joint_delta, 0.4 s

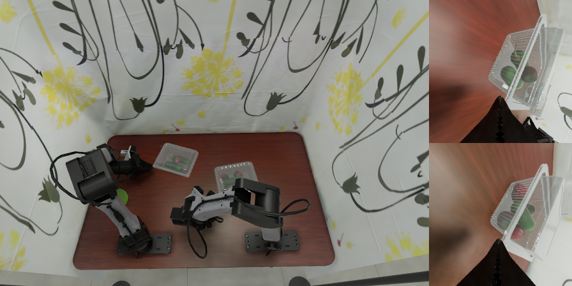R joints 80 103 55 -62 46 31, 159 -46 56, 66 -37 -65, 54 -38 75, 0. L joints 28 106 56 -45 54 7, 309 248 53, 32 -75 -58, 23 -53 81, 0. Camera -176 -32 969, 55 0 -84, -2 -100 -1

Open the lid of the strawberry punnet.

R497493506491502499500 L498493506488503497500
